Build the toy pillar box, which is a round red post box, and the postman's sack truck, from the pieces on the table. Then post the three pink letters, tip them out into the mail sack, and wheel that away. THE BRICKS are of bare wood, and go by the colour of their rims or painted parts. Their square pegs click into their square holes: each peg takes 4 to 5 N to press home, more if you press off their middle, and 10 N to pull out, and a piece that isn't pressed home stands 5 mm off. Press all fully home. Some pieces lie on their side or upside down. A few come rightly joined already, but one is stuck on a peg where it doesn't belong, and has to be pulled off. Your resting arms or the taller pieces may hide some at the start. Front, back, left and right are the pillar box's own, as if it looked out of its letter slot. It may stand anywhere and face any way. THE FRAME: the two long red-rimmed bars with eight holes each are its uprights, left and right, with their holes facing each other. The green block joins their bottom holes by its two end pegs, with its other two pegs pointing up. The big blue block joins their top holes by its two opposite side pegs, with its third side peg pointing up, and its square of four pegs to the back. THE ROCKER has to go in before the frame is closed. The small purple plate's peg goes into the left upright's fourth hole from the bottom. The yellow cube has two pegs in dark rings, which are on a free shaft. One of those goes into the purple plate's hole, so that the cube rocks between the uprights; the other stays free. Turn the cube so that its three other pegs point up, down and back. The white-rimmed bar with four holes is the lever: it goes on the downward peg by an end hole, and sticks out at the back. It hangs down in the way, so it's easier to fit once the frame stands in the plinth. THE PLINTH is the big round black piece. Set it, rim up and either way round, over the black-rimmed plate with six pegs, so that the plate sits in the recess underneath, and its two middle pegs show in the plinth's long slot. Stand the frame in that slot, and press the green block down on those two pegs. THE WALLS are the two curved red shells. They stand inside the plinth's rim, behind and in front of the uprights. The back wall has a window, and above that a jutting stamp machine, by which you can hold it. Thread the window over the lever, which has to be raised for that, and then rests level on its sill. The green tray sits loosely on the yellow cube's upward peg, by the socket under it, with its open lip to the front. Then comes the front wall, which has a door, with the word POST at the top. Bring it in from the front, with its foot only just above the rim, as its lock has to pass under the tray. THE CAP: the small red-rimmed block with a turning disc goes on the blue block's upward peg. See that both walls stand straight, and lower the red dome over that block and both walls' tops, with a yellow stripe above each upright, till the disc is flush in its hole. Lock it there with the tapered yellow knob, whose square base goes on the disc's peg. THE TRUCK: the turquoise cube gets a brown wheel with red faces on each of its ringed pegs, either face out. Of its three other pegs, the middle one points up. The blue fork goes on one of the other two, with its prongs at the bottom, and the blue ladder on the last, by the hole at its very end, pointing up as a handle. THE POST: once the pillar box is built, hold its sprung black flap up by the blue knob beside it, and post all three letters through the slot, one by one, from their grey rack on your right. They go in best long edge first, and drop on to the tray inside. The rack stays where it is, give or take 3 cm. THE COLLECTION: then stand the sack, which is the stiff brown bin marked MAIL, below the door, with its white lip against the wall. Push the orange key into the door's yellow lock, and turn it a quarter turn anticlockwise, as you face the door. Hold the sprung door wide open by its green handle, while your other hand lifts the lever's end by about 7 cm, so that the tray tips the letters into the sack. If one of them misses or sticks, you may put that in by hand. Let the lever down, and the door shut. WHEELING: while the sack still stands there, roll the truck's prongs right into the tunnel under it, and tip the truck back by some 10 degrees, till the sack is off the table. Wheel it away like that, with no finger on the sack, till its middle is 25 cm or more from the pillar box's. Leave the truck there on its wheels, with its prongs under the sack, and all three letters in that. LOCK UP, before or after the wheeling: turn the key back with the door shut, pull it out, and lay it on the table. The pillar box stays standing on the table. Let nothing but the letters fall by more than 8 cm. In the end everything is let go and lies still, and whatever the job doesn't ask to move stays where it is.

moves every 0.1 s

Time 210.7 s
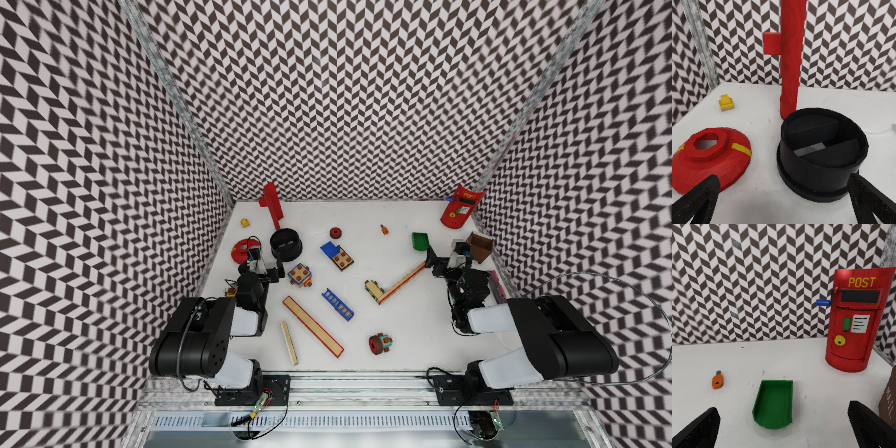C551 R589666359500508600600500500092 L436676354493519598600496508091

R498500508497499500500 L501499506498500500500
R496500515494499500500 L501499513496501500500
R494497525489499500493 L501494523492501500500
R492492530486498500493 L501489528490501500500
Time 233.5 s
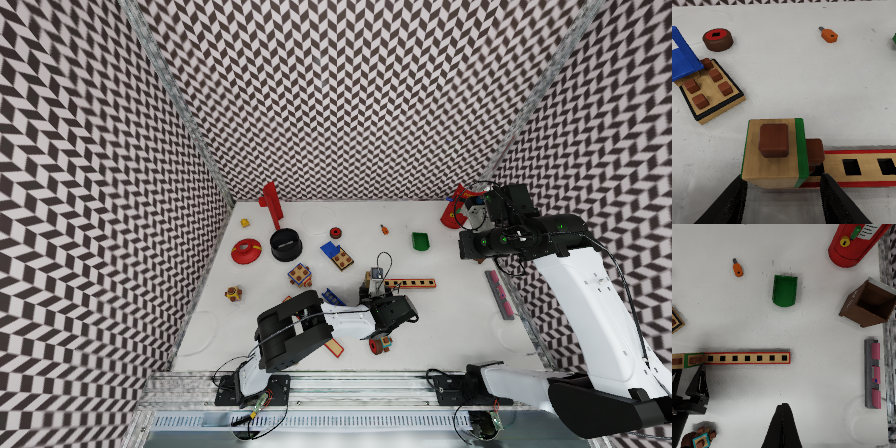C551 R584633335499589546600498505000 L528690334500552586600500500052

L496485485
L496479484
L496473484
L497465488
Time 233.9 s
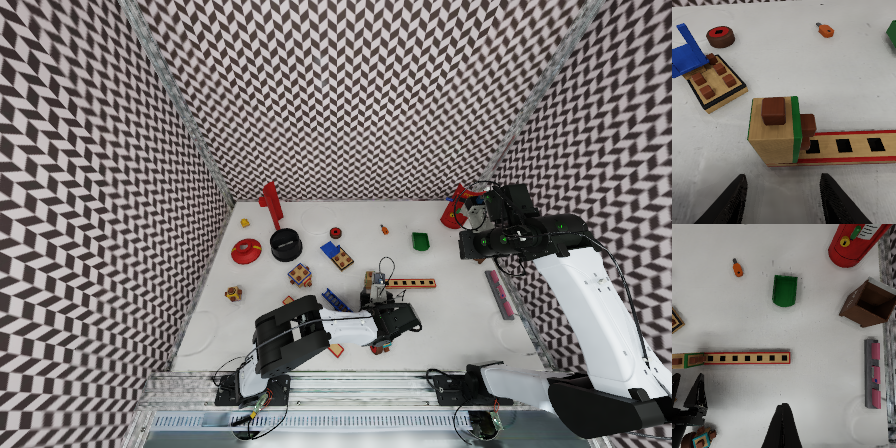C551 R584633335499589546600498505000 L529688328500552585600501499052

L497459493501498498500
L495452498501498498500
L492447500
L478453509499493499500
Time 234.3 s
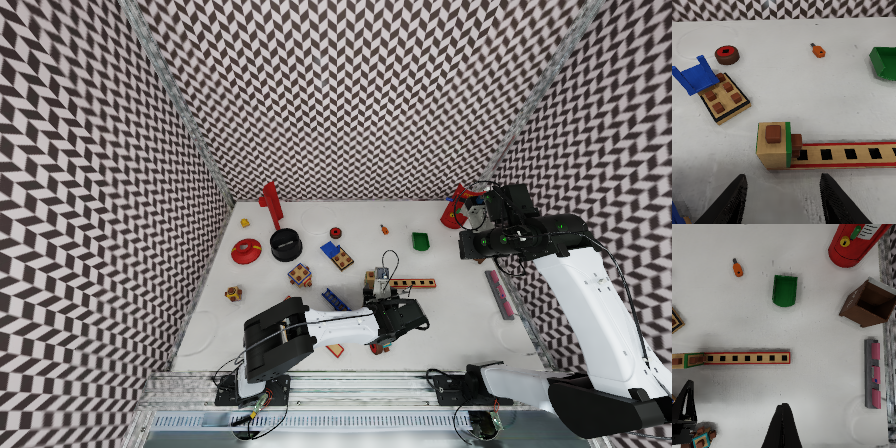C551 R584633335499589546600498505000 L530676327501552586600499500052

L464460519497489499500
L445478530494482499500
L429492540491477498500
L423501538489475496500
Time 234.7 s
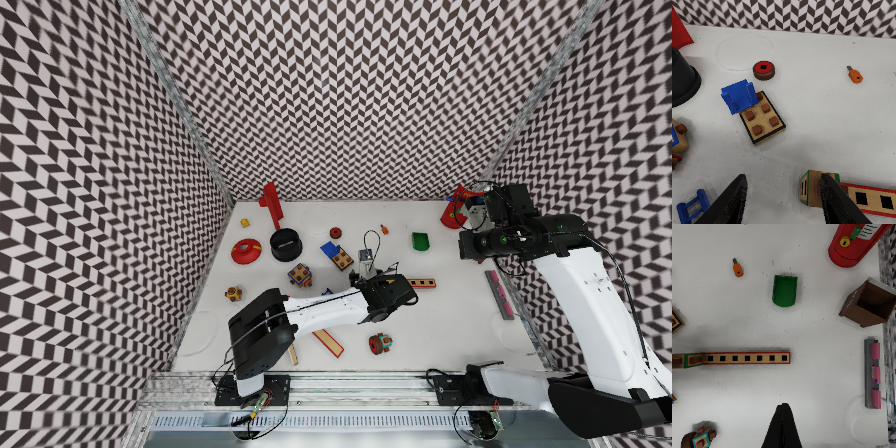C551 R584633335499589546600498505000 L518670336488554584599499515052

L423503532489475494500
L423503523489475493500
L422504517490474492500
L419506509489473491505
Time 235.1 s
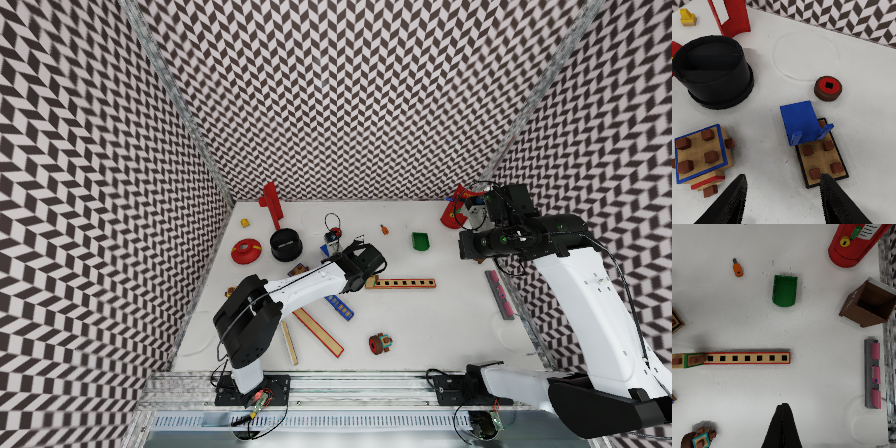C551 R584633335499589546600498505000 L494671349468561573590496543052

L417508504489472491505
L416508496489471491500
L417507490490470490500
L419507481490469490500
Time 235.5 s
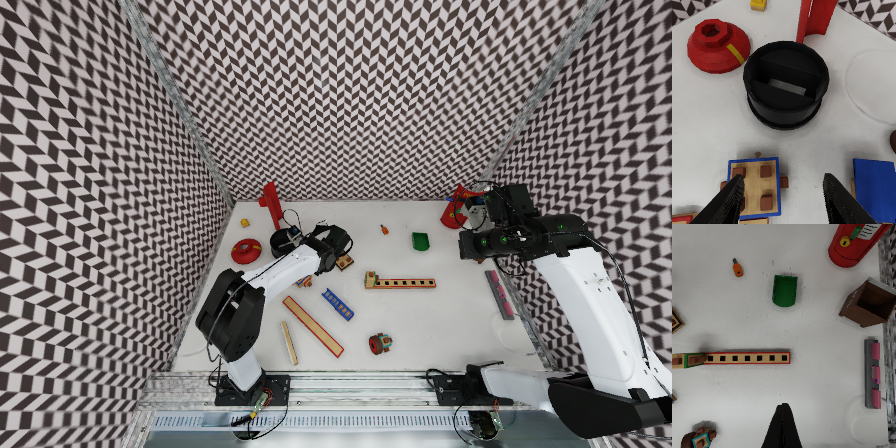C551 R584633335499589546600498505000 L464674353452570552569494572056

L421506476491468489500
L424505469491467489500
L427505463492467489500
L435504458492468489500
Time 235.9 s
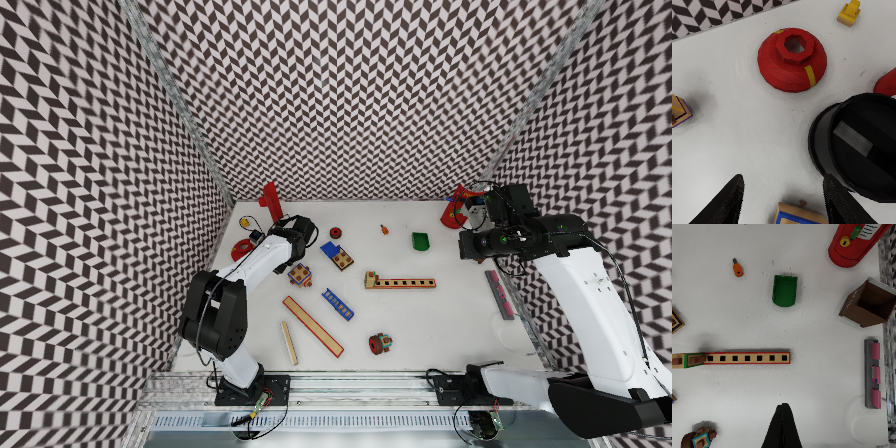C551 R584633335499589546600498505000 L442675350444576533543492590056

L443504455493469489500
L454503457494473490500
L462503457494475491500
L471501459494479492500
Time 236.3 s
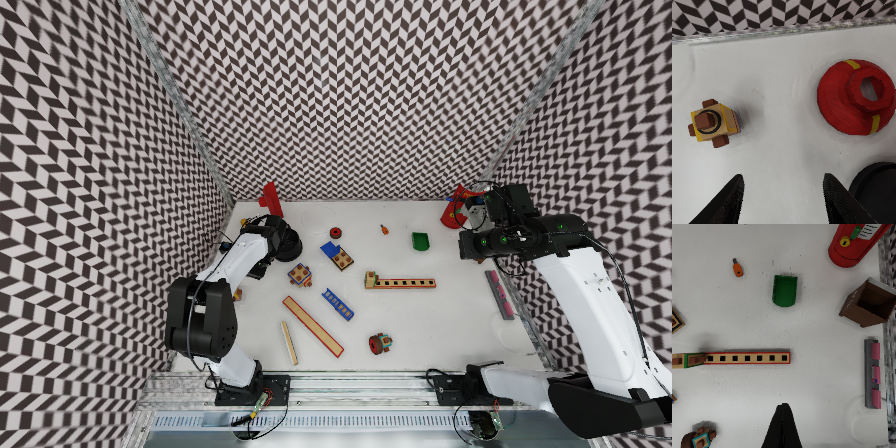C551 R584633335499589546600498505000 L423676340444582512511494599056

L476500461495481493500
L481500464495483493500
L484500465496484494500
L487500468496486494500
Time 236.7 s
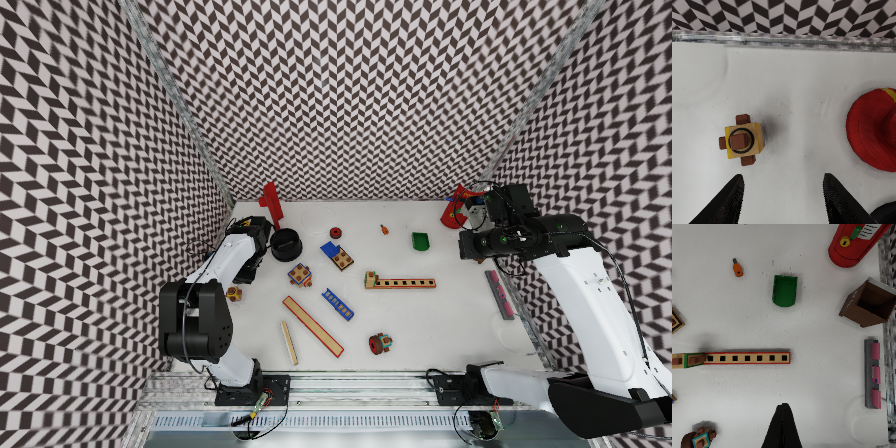C551 R584633335499589546600498505000 L416676335446584502497495600056

L489500469496488494500
L492499472496489495500
L493499473496490495500
L495502476496493496500
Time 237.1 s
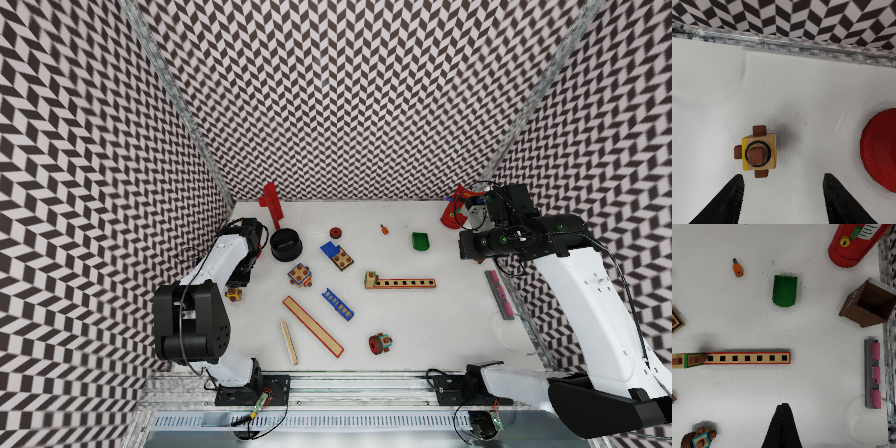C551 R584633335499589546600498505000 L412677330449586496486496599056

L495504478497495496500
L497506480497496497500
L497505484498497497500
L498504487499498497500
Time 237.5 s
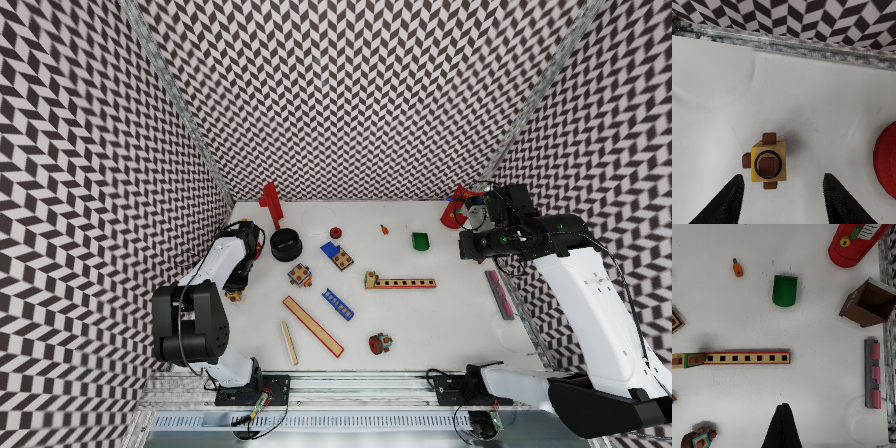C551 R584633335499589546600498505000 L410679328449586493483498599056

L498504488499498497500
L499504488499498497500
L499503488499498497500
L500502488498499497500
